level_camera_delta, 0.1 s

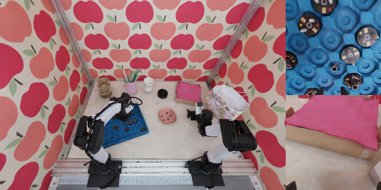R 405 816 510, 2 43 90, 100 -6 0, 93. L -128 800 417, 4 99 10, 84 2 -55, 19. Camera 875, 0 78 63, 100 0 0

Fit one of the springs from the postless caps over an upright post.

R500500500 L501508499500505496501
